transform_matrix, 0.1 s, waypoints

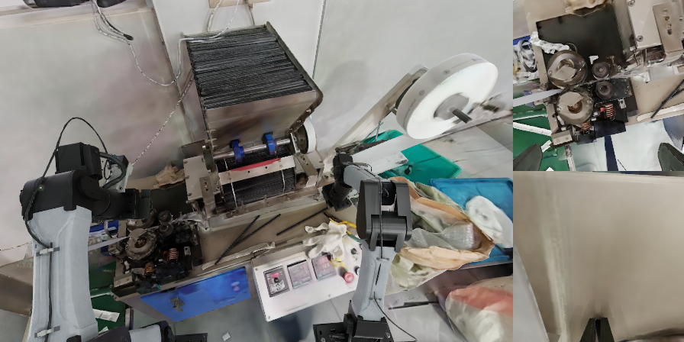R 426 -300 14, 13 5 -99, -94 -30 -14, 6. L 277 302 313, 45 1 -90, 1 -100 0, 92. Camera -73 -6 832, 65 -2 -76, -6 -100 -3
right matrix: 0.301 -0.945 0.131 0.426 -0.954 -0.297 0.048 -0.300 -0.006 -0.139 -0.990 0.014; gripper: 0.006
left matrix: 0.895 0.006 0.446 0.277 0.004 -1.000 0.006 0.302 0.446 -0.004 -0.895 0.313; gripper: 0.092

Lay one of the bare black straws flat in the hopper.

right matrix: 0.302 -0.946 0.115 0.436 -0.953 -0.297 0.059 -0.301 -0.022 -0.127 -0.992 0.044; gripper: 0.000
left matrix: 0.894 0.006 0.447 0.277 0.004 -1.000 0.006 0.302 0.447 -0.004 -0.894 0.313
